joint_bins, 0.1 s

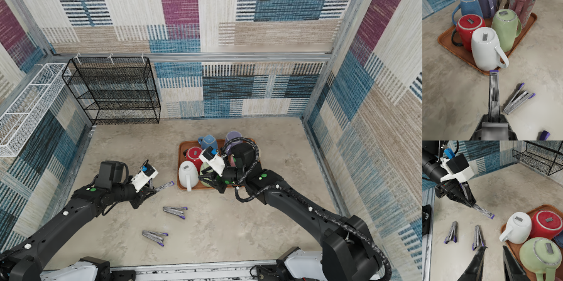R joints 30 74 50 -9 -33 -12, 279 -34 210, 32 83 -46, 90 -42 -13, 23. L joints -14 67 41 -26 28 30, 271 156 128, 40 -58 -71, -81 -59 3, 16. Camera -123 -58 883, 64 -1 -77, -3 -100 -2

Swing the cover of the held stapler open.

123 129 133 117 137 129 60 131 130 125 138 119 118 0
